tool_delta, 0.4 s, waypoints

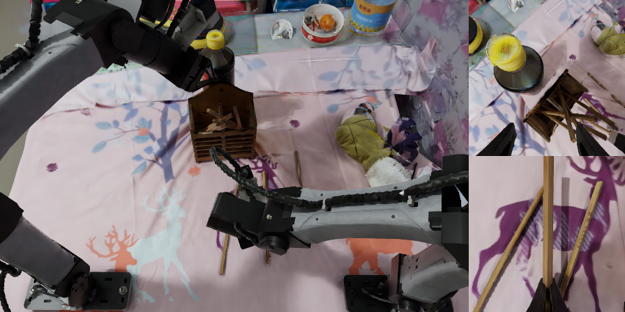R 38 696 230, -8 91 40, 95 -6 32, 6. L -70 476 446, 46 79 40, 72 -7 -69, 62. Camera 733, -1 87 49, 100 1 0

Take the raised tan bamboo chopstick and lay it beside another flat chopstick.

R489502517488499537494 L552466505523519486501
